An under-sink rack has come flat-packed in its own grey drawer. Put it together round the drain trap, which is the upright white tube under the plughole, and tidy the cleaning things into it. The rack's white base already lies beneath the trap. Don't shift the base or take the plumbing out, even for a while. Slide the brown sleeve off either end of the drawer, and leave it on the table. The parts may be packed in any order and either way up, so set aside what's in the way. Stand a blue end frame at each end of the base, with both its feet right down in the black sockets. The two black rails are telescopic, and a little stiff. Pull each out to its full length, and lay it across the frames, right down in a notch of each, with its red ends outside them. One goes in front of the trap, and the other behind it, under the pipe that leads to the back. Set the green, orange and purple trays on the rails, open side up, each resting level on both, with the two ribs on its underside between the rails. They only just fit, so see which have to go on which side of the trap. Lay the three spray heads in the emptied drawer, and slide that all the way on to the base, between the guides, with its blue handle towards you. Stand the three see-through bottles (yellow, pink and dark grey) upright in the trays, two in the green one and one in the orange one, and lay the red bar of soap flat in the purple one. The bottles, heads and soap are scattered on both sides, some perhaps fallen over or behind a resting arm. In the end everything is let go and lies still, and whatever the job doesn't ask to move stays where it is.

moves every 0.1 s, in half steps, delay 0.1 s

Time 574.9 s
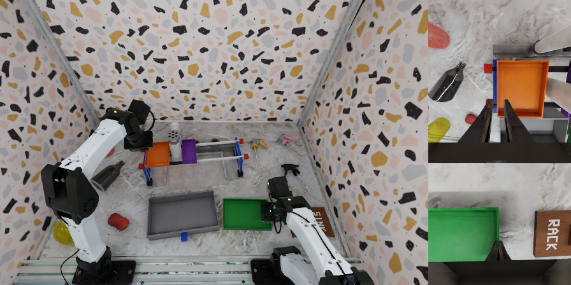C550 R558705330500596529600501499003 L431673386494595531599502512018

R499460516510500501498
R497466516510500501498
R497468516508500502498
R497468518510500501498
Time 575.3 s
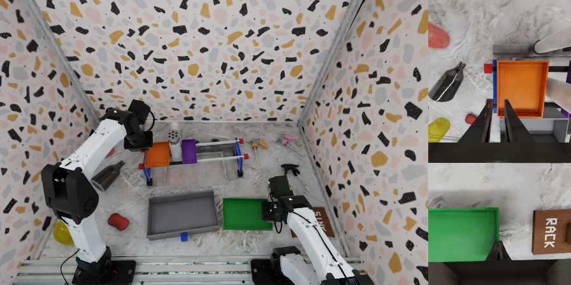C550 R558704330500596529600501499003 L431673386494595531599502512018

R497470518510500501498
R499476516510500501498
R498486508
R500492504
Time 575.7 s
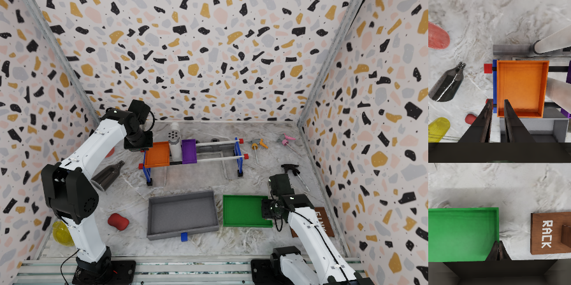C550 R558701332499595532600501499003 L431673386494595531599502512018

hold
hold
hold
hold
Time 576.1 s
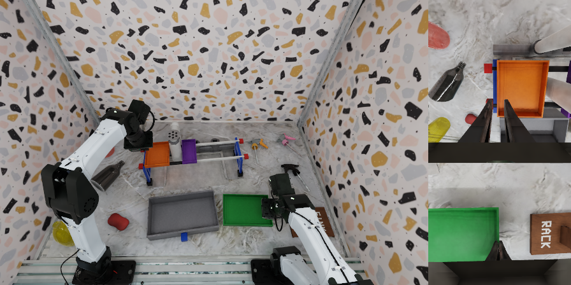C550 R558700332499594533600501499003 L431673386494595531599502512018

hold
R484478535500498500498
R468454570500496498498
R455432601502494500498
R452434607500496500498
R455440599498498498498
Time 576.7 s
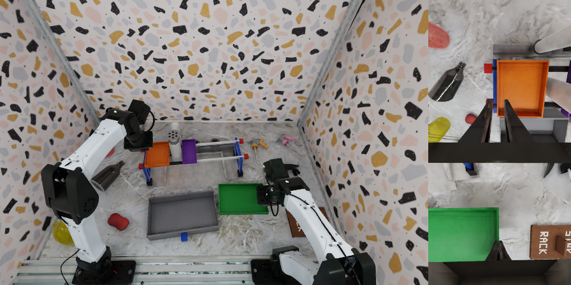C550 R553692344498594533600502503003 L431673386494595531599502512018

R455436595500496498498
R460448582
R470462568494498496498
R473470558492498496498
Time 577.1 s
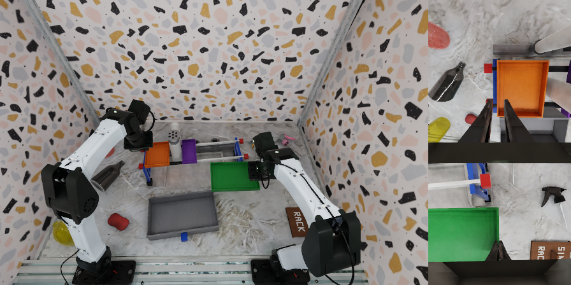C550 R545680361496593536600502506003 L431673386494595531599502512018

R475478559492498496498
R475482563494496496498
R478486565494496496498
R480496569494496496498
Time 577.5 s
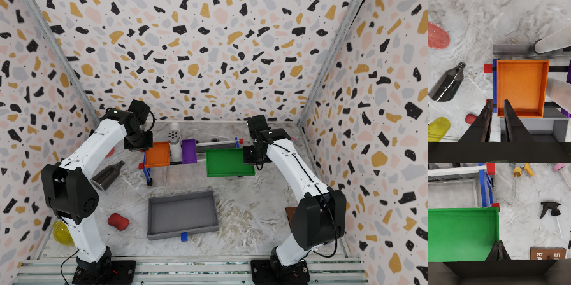C550 R541674374496593535600502507003 L431673386494595531599502512018

R480504573492494496498
R484512567492494496498
R489516547492494496498
R490522533492494496498
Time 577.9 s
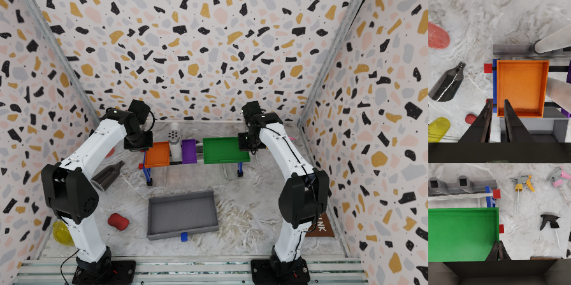C550 R537672387496593535600501508003 L431673386494595531599502512018

R487524527494496496498
R486524529496496498498
R487528527494498498498
R487526523494496498498
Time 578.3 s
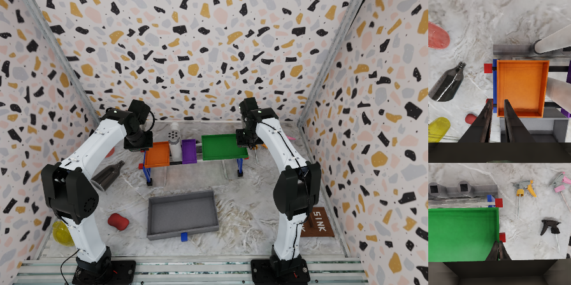C550 R536673392496594534600501509003 L431673386494595531599502512018

R487522519
R487522515
R487522513
R485522515
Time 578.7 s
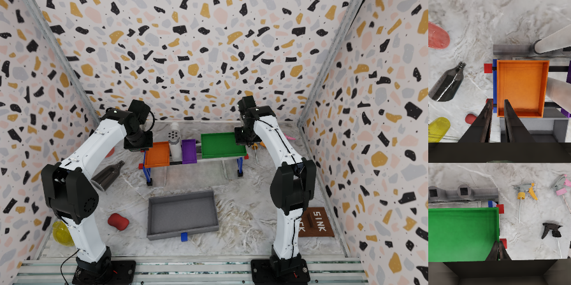C550 R535674395496594534600501509003 L431673386494595531599502512018

R485522513
R488522507
R492520502
R494520498
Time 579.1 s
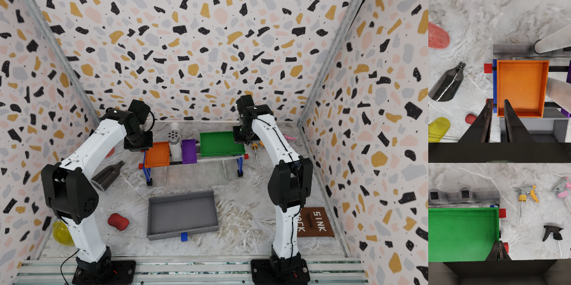C550 R534675397496594534600501509003 L431673386494595531599502512018

R492518500
R492518500
R492518500
R494518500
R496512498
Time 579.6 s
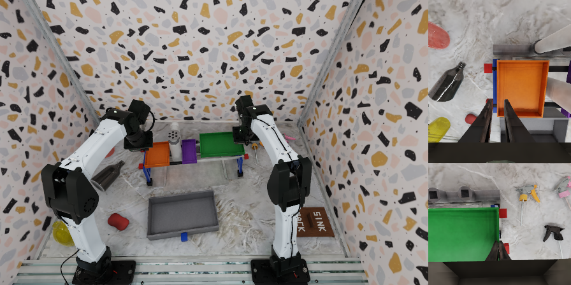C550 R533676398496594533600500510003 L431673386494595531599502512018

R500504498
R500502500
hold
R494510498
R490518499
R486526499
